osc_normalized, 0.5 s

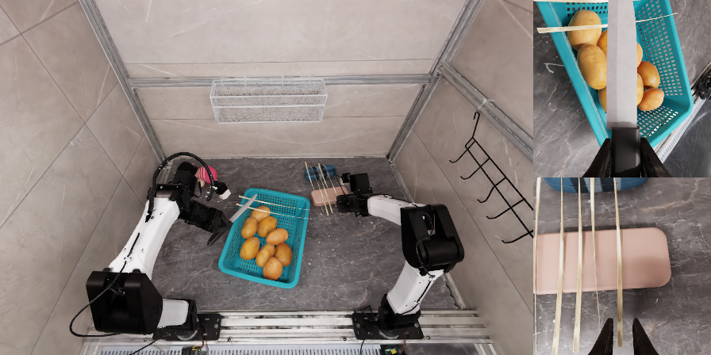R 433 -256 56, 56 6 -82, 11 -99 0, 18. L 250 193 205, 11 -59 -80, -52 -72 46, 24. Camera -133 54 883, 65 1 -76, 0 -100 -1

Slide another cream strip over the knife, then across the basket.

[0.001, -0.001, -0.039, 0.000, 0.000, 0.000, 0.60, 0.000, 0.000, 0.000, 0.000, 0.000, 0.000, 1.00]
